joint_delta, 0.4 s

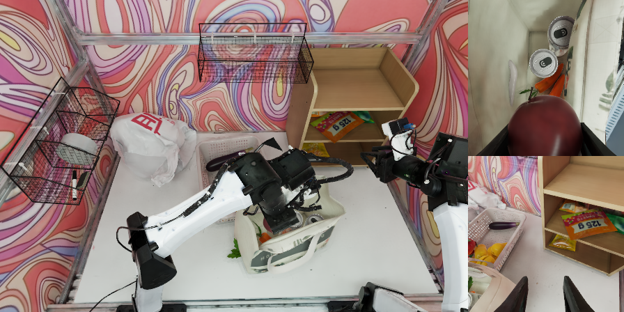R joints -18 63 72 -43 -38 -22, 322 -303 339, 82 38 -43, 42 -91 -1, 34. L joints -64 107 120 -83 -3 7, 190 -52 256, 18 -27 -94, -93 -37 -7, 64. Camera -131 63 872, 65 0 -76, -1 -100 -1

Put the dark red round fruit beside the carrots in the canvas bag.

R500500500500500500501 L488508383568459530484
